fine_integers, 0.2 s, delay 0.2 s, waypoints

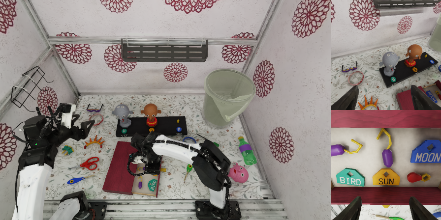R 182 -13 73, 0 0 -100, 99 -11 0, 70. L 297 284 305, 86 -37 -34, -39 -92 1, 77. Camera -134 -58 887, 64 -1 -77, -1 -100 1
18180,-1299,7302,23383,20937,-61,6991,29692,28378,30488,23417,-4681,16426,7676

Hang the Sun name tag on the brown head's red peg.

18358,-1060,6420,23328,20941,82,6965,29677,28353,30375,23429,-4893,16412,7702
